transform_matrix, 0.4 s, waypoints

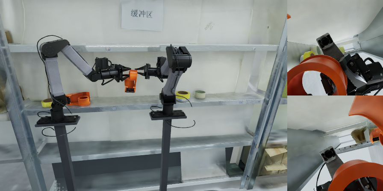R 240 -146 231, 39 92 0, -25 11 -96, 18. L 217 -90 229, 45 -89 -1, -25 -14 96, 45. Camera -841 -55 435, 94 -12 -33, -13 -99 0
right matrix: 0.885 -0.251 0.391 0.240 -0.376 0.108 0.920 -0.146 -0.274 -0.962 0.001 0.231; gripper: 0.018
left matrix: 0.859 -0.251 0.446 0.217 0.424 -0.138 -0.895 -0.090 0.286 0.958 -0.012 0.229; gripper: 0.045

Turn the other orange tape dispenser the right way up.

right gripper: 0.000
left matrix: 0.851 -0.264 0.454 0.224 0.440 -0.113 -0.891 -0.100 0.286 0.958 0.020 0.235; gripper: 0.046
